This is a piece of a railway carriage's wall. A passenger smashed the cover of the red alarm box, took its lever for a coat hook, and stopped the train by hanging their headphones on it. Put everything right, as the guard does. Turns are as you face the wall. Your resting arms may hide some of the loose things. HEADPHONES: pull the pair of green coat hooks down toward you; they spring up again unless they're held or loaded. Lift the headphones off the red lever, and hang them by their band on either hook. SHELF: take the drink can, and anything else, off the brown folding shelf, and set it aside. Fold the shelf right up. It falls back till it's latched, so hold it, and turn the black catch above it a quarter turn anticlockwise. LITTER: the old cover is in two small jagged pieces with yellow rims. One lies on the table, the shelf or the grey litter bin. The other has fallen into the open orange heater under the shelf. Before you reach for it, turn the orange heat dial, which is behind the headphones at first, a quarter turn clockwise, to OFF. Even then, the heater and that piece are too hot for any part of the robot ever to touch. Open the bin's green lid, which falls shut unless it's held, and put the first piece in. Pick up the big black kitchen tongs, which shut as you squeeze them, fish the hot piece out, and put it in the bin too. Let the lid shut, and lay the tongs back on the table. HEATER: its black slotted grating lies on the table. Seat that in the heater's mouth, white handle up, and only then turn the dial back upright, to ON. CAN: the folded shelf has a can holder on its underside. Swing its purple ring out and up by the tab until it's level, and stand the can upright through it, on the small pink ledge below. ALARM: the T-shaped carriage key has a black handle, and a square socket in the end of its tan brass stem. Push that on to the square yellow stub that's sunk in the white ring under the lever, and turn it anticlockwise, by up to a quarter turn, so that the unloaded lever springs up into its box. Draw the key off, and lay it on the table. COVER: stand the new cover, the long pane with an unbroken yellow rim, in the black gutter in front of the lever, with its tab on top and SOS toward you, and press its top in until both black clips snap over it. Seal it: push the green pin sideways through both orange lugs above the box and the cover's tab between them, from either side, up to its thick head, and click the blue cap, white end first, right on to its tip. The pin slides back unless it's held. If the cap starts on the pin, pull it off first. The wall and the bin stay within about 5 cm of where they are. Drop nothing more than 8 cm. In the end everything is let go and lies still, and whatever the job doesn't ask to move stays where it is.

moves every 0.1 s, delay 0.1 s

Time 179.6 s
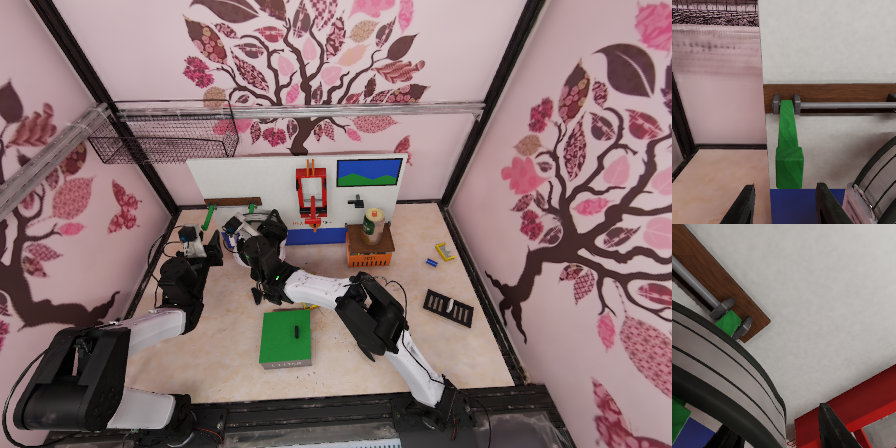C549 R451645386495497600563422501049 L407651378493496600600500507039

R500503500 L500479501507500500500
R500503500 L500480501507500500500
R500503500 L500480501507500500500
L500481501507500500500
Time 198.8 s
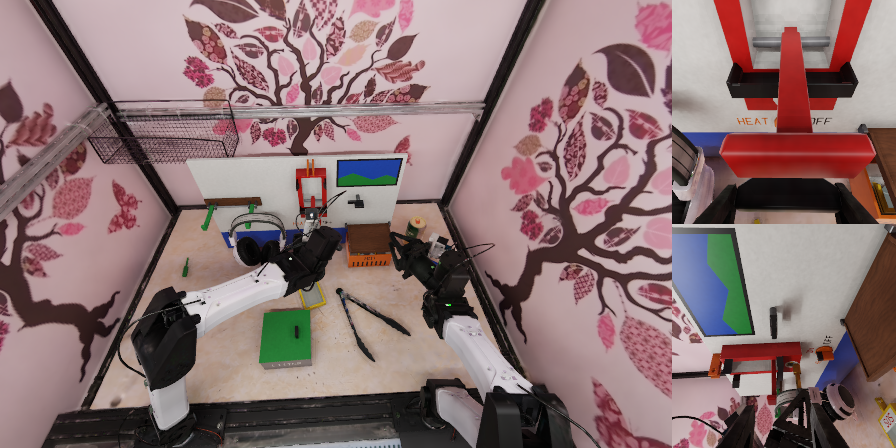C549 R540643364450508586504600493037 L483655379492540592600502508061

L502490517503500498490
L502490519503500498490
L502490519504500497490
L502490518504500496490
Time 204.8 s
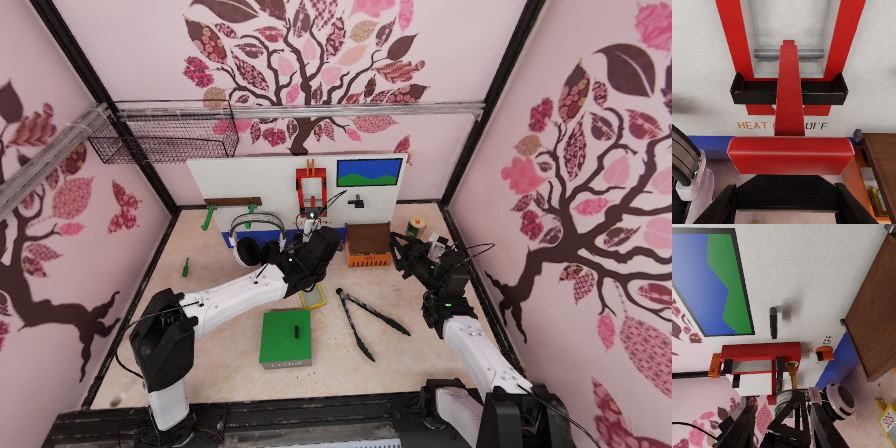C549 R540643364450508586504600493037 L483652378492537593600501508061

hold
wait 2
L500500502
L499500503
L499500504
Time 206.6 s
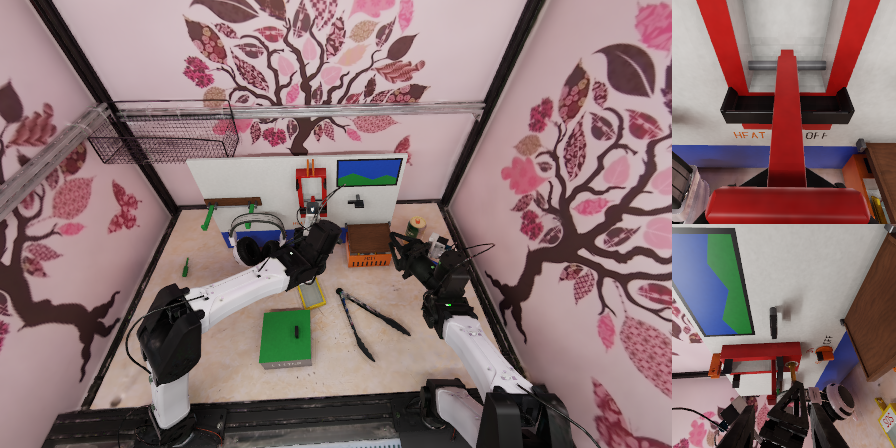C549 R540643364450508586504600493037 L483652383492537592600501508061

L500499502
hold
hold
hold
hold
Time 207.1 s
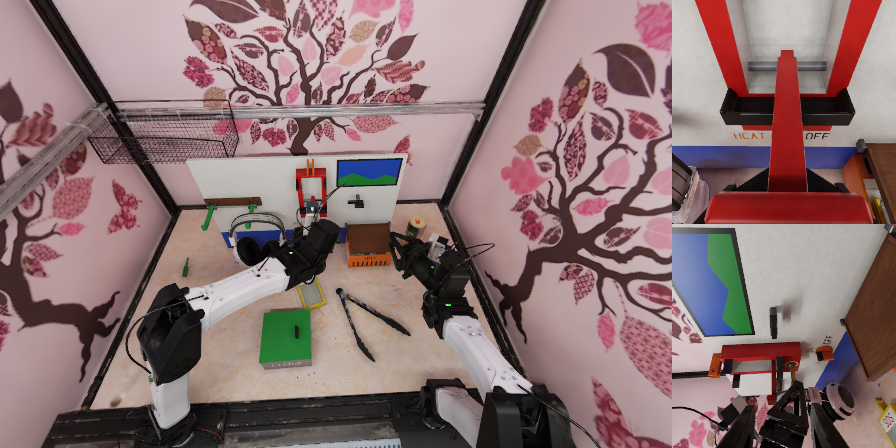C549 R540643364450508586504600493037 L483652383492538592600501508061

hold
L503494502504500492490
L505488504507501485490
L505489503509502479490
L505487501510502474490
L504487500510503471490
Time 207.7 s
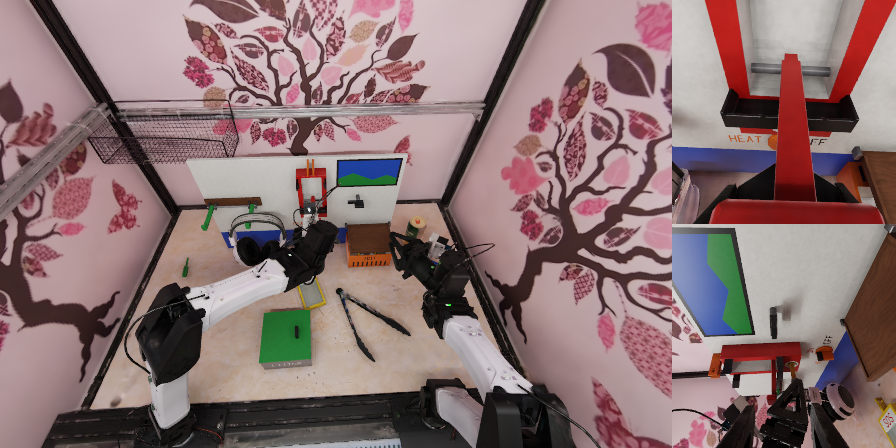C549 R540643364450508586504600493037 L483653384494534594599492509061

L503487499508504470490
L502488499507505470490
L501489498505505471490
L500492498503504477490
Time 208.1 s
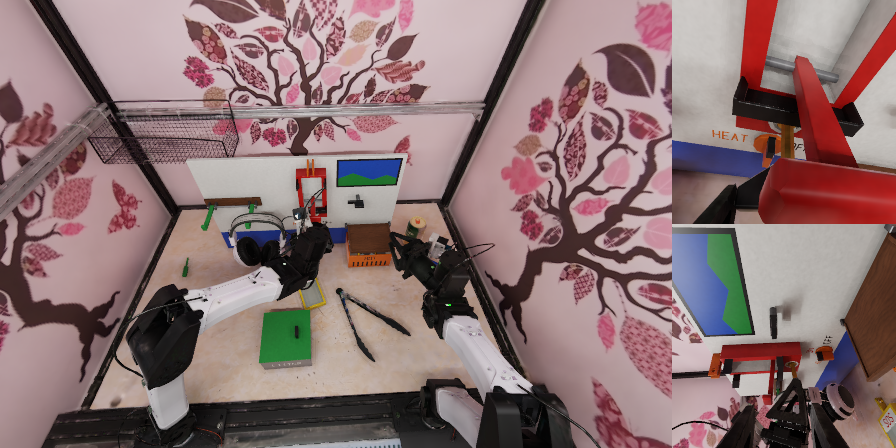C549 R540643364450508586504600493037 L483654384503528596595470506061

L499494497501503483490
L499497496500503488490
L497500496499503490490
L497501496499503492490
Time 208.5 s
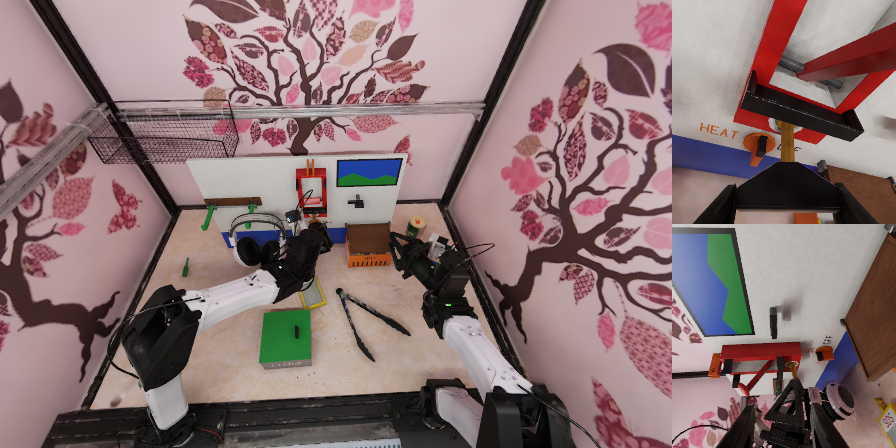C549 R540643364450508586504600493037 L483654384507526596590457505061

L497500496499502495490
L497501496499502496490
L497501496498502497490
L497500496498502497490
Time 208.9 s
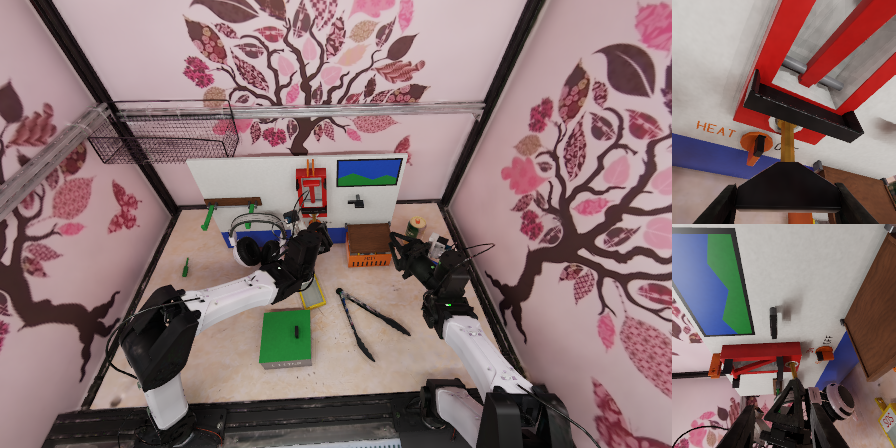C549 R540643364450508586504600493037 L483654384508525596588454504061

L497500496498502498490
L497501496
L499501496
L500501496
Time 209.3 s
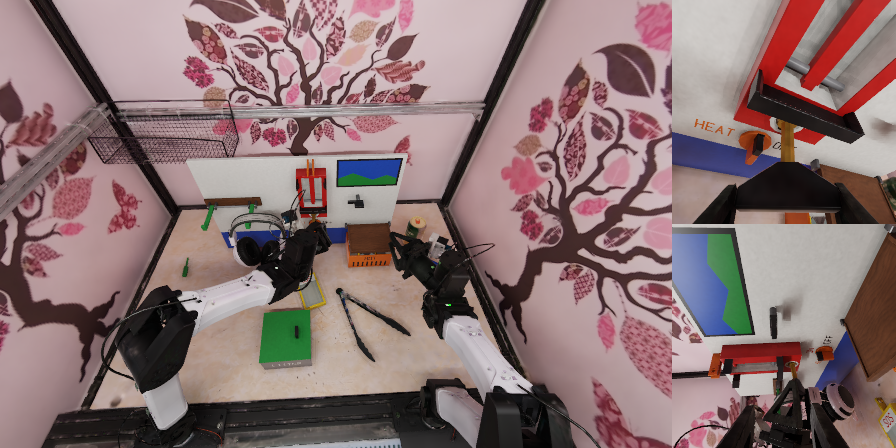C549 R540643364450508586504600493037 L483654384511526596587451503061

L500501497
L500501497
L500501497
L500501498
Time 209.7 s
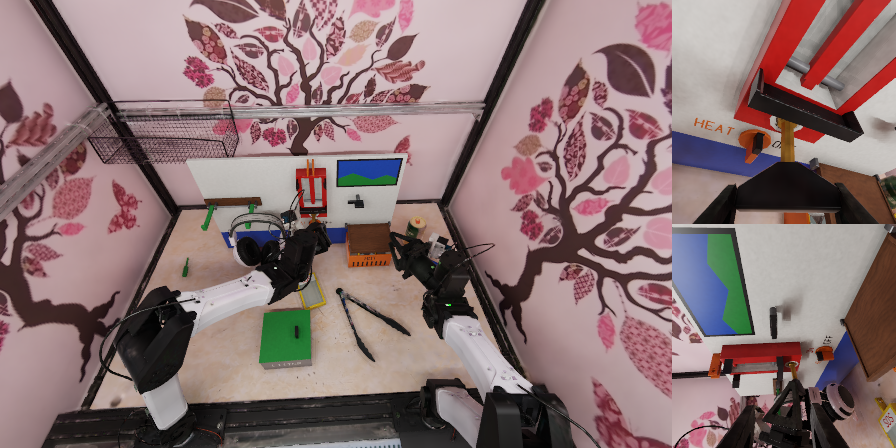C549 R540643364450508586504600493037 L483654384512526596587451503061

L499501499
L498501500
L498501500
L498501500
L498501500
L498501500
L498501500
L498501500
L498501500
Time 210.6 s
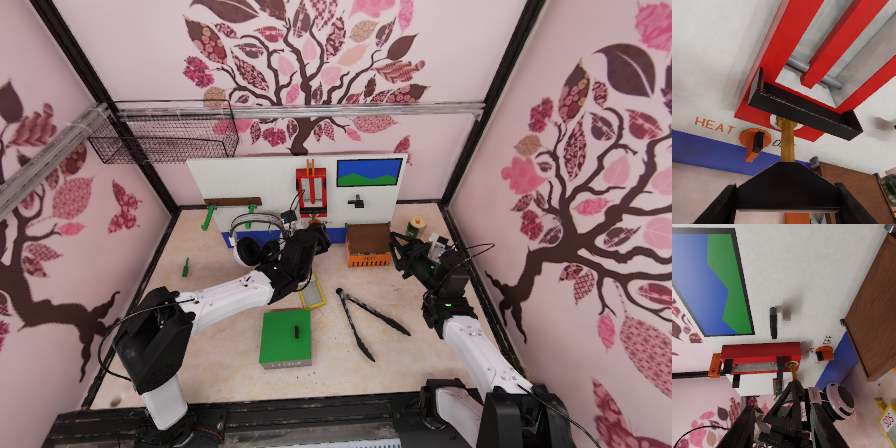C549 R540643364450508586504600493037 L483654383512527596587451503061

L498501500
hold
hold
hold
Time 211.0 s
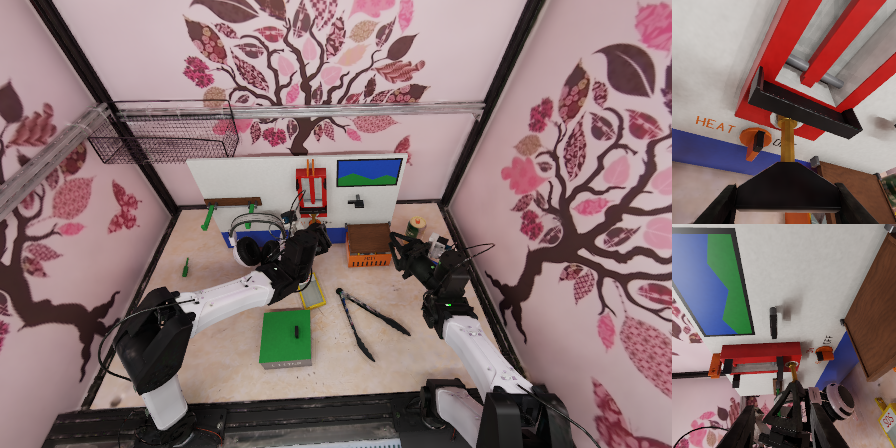C549 R540643364450508586504600493037 L483654383511527596587451503061

L499505491498500502490
L498508482495500503490
L496509469493500504490
L494511461491499505490
L482507457490504508490
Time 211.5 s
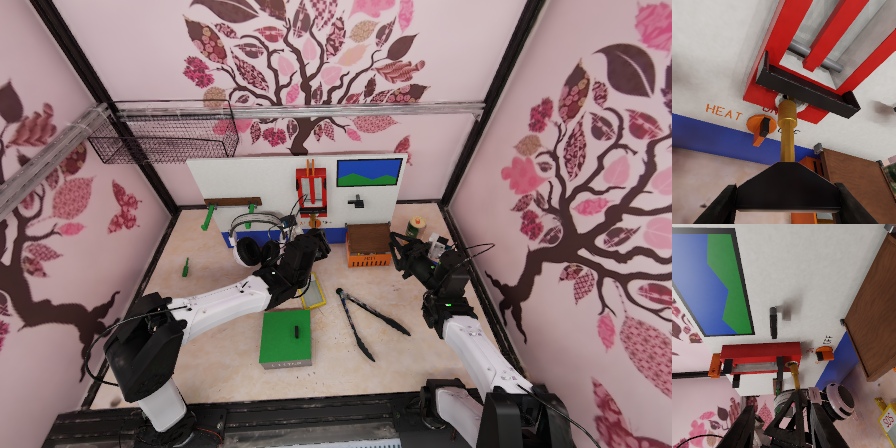C549 R540643364450508586504600493037 L482656377510532594589455505061

L476496455490510510490
L462484456491517512490
L457478458492524513490
L455485464495530514490
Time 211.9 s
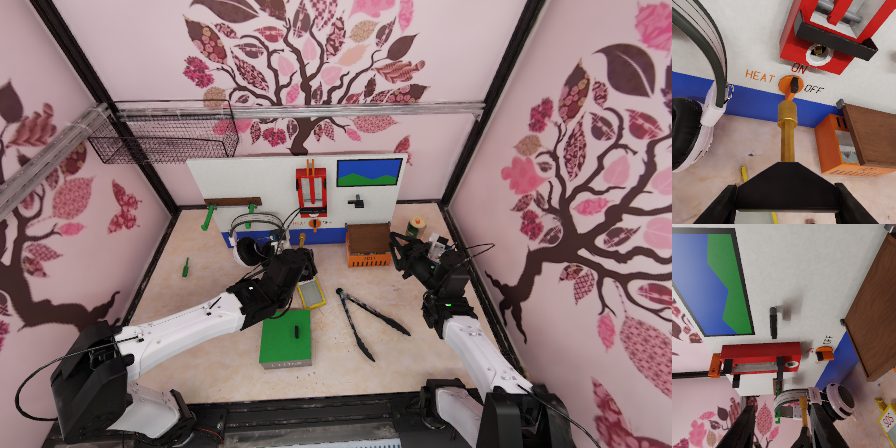C549 R540643364450508586504600493037 L472655360514543589595468501061

L459494468497534514490
L474504477500533512490
L488507484502532509490
L501505491504529505490
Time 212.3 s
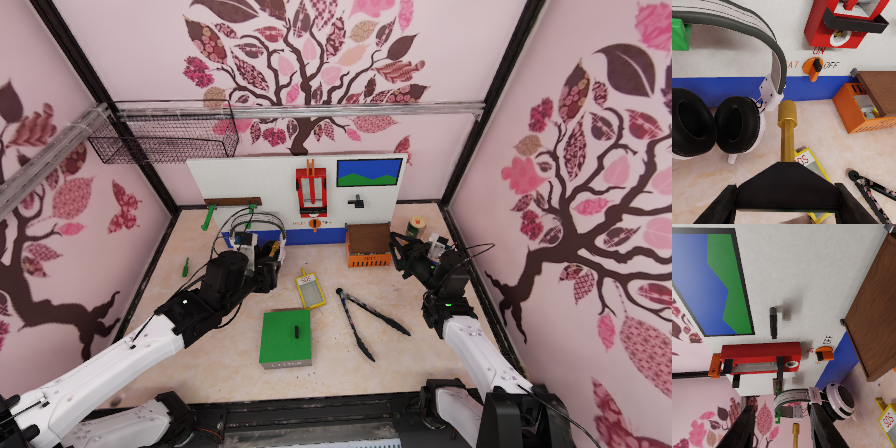C549 R540643364450508586504600493037 L454652352524549584596479484061

L506501495506525502490
L500502498511528501490
L493505502516532501490
L488513510522534502490
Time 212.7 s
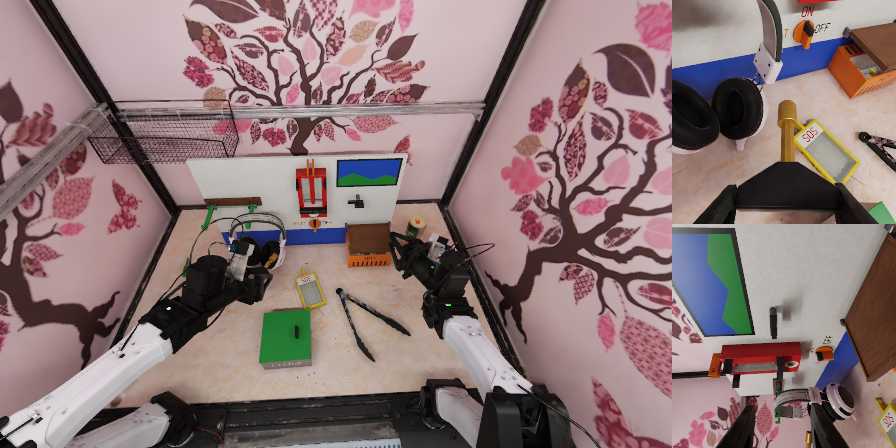C549 R540643364450508586504600493037 L447661348538554575592487463061

L492517515528537502490
L500524517529537501490
L503528518528535501490
L507526516526531500490
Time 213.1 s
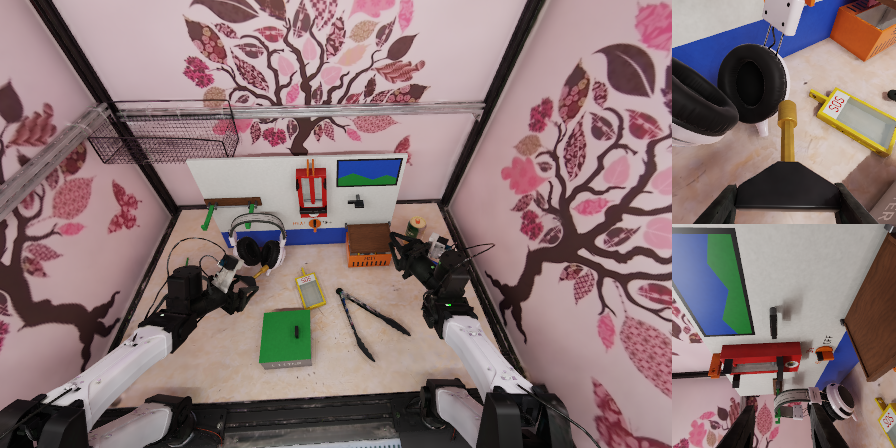C549 R540643364450508586504600493037 L437679350551551569582495443061

L507523516525527499490
L509520511520521497490
L509521507515516497490
L511517500509512496490
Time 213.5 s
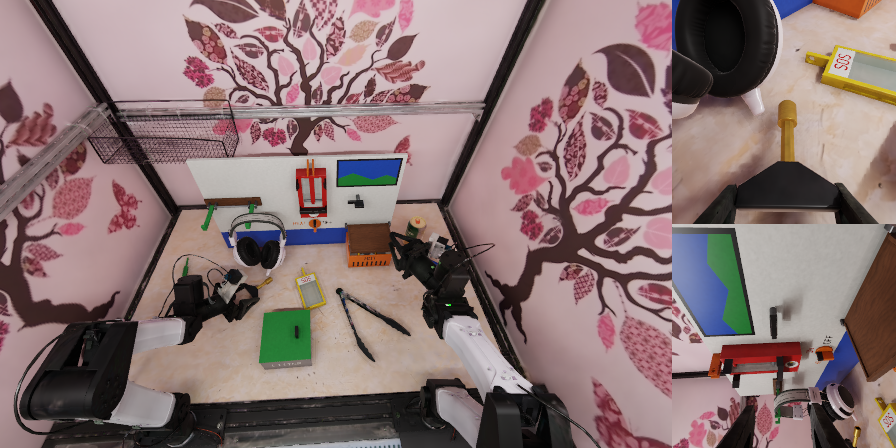C549 R540643364450508586504600493037 L435696351562548562571501429061

L510516497503509495490
L509505498503507494490
L507503497501506495490
L506502496500505496490
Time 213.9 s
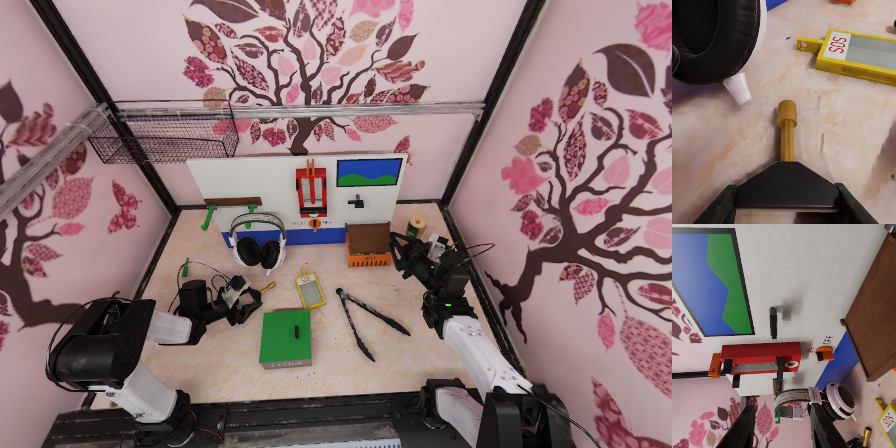C549 R540643364450508586504600493037 L436701351565546561567503426061

L506502496499505496490
L506502496499505496490
L506502496499505496490
L505502496499504496490
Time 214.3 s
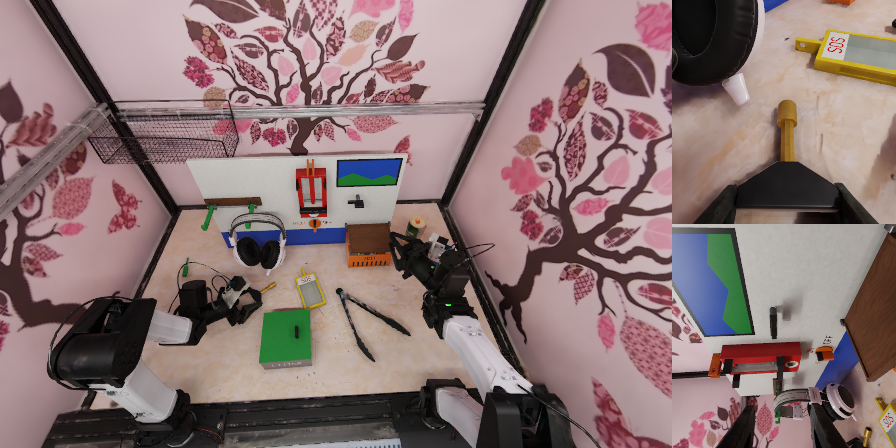C549 R540643364450508586504600493037 L437701351566545560567503425061

L504501497499503497490
L503501498499502498490
L502500499
hold
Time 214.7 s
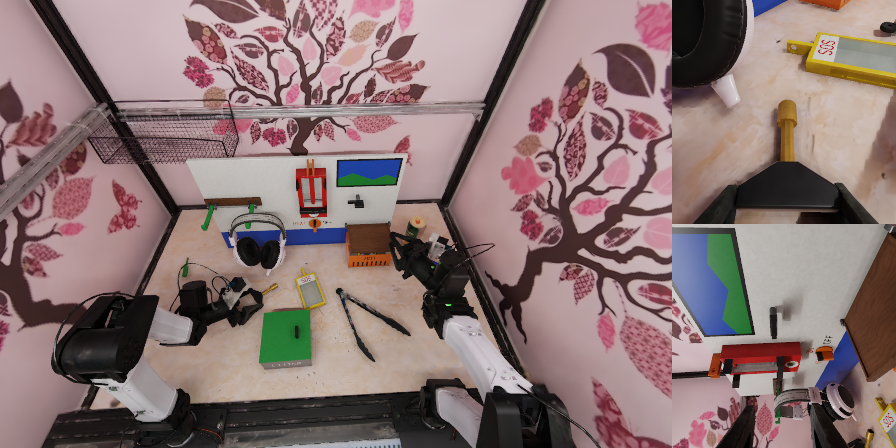C549 R540643364450508586504600493037 L438701350569543558564501423061

hold
hold
L500500501500500500519
L500500501500500500519
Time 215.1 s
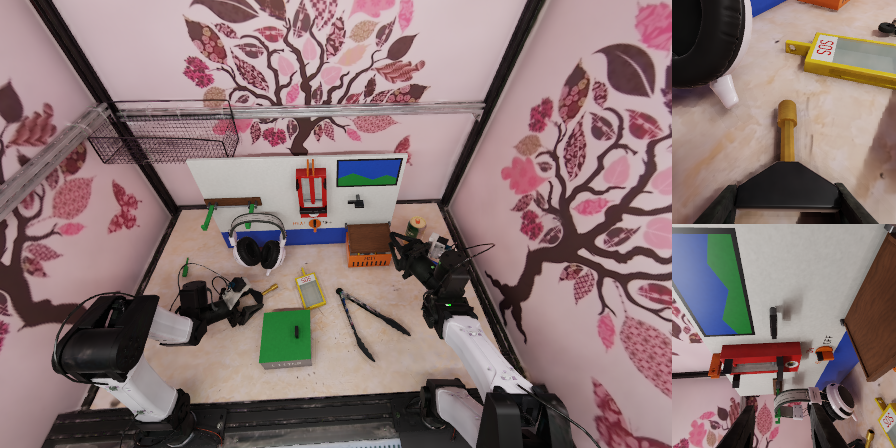C549 R540643364450508586504600493037 L438702350569543558564500423062

L500500501500500500515
L500498502
L500497503
L500497503
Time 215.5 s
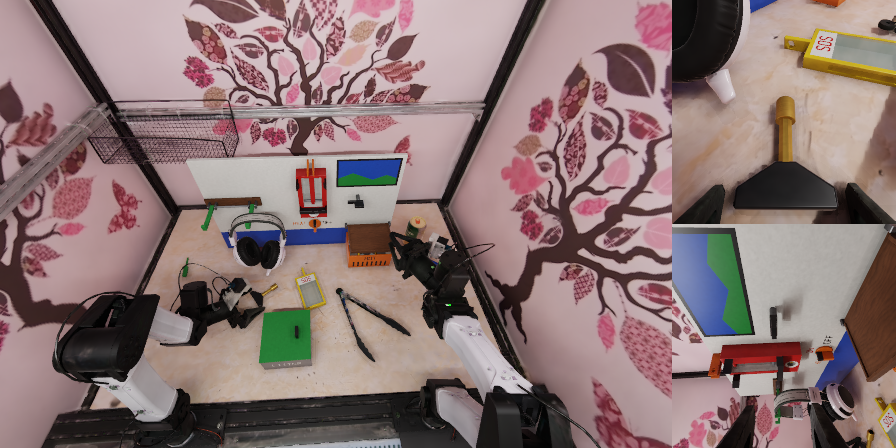C549 R540643364450508586504600493037 L438702350569544557564499423078

L497498493495500500500
L494500482488500499500
L493482482493501501495
L493464485500502503495
L512451500514506511479
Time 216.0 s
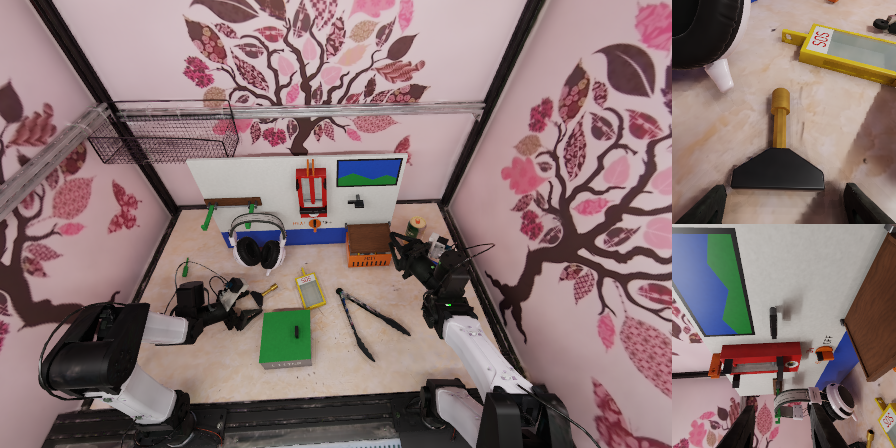C549 R540643364450508586504600493037 L436700347569547555565495424076

L529448511524508517482
L544455516529509522472
L546458519531508525481
L543459524533504525481
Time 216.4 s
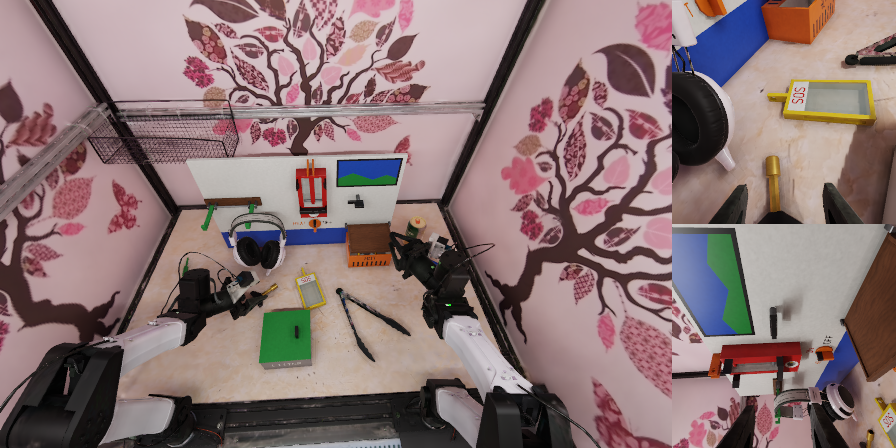C549 R540643364450508586504600493037 L449683349570543556552522418043

L542456528536502524490
L544460528538501522486
L546463530540500521490
L549471531541499520487
